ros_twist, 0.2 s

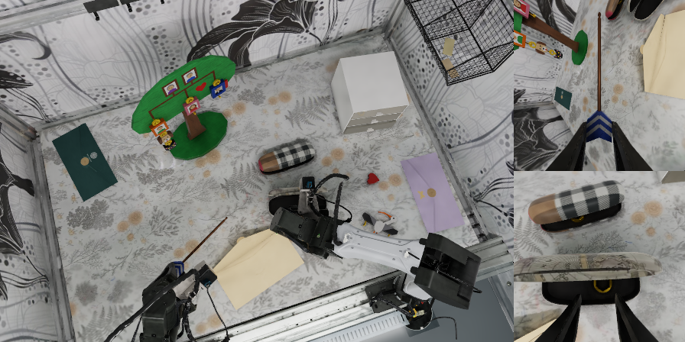R 273 -115 53, 53 -15 -83, -28 -96 0, 46. L 205 232 191, 67 -19 -71, -72 -38 -58, 31. Camera 116 69 1112, 27 -9 -96, -31 -95 0

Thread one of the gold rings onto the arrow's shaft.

right_twist: {linear: {x: 0.023, y: -0.012, z: -0.040}, angular: {x: -0.01, y: -0.01, z: 0.02}}
right_gripper: {position: 0.046}
left_twist: {linear: {x: 0.000, y: 0.000, z: 0.000}, angular: {x: 0.00, y: 0.00, z: 0.00}}
left_gripper: {position: 0.000}
